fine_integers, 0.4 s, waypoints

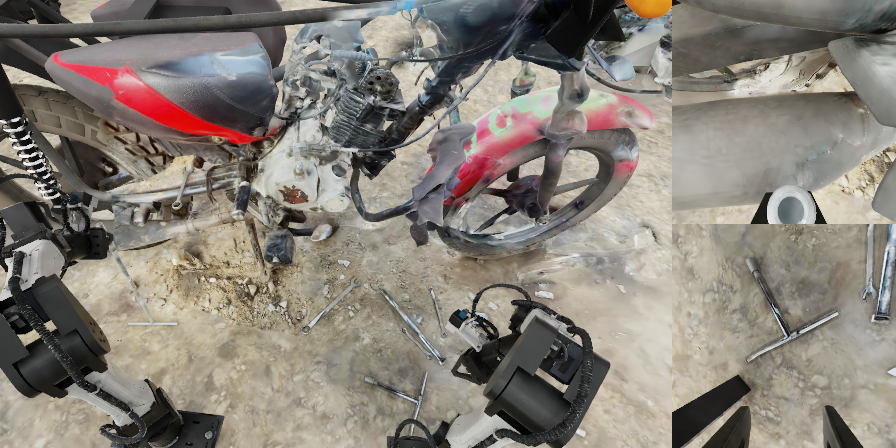R 194 -343 210, 2 42 -91, 66 -69 -31, 40. L 352 527 358, 74 6 -67, 10 -100 2, 16. Camera -111 -57 1040, 64 4 -76, 10 -99 3
19405,-34338,21049,-25573,-9571,-2378,4036,35233,52663,35791,-28425,-1451,-12699,1552

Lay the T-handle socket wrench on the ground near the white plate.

19020,-26007,24541,-23029,-10418,-5156,4096,36121,52574,37055,-28329,-1458,-12961,0
